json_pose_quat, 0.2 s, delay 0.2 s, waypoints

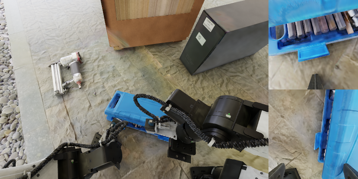R 124 -136 104, 0 15 -99, 97 -25 -3, 91. L 149 69 14, 56 -33 -76, -52 -85 -1, 0. Camera 56 0 566, 49 -2 -87, -2 -100 1
{"right": {"position": [0.124, -0.136, 0.104], "rotation": [0.058, -0.788, -0.611, -0.046], "gripper": 0.091}, "left": {"position": [0.149, 0.069, 0.014], "rotation": [0.088, 0.903, -0.255, 0.333], "gripper": 0.000}}

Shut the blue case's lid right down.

{"right": {"position": [0.113, -0.120, 0.063], "rotation": [0.061, -0.806, -0.583, -0.079], "gripper": 0.092}, "left": {"position": [0.150, 0.067, 0.017], "rotation": [0.090, 0.903, -0.252, 0.336]}}
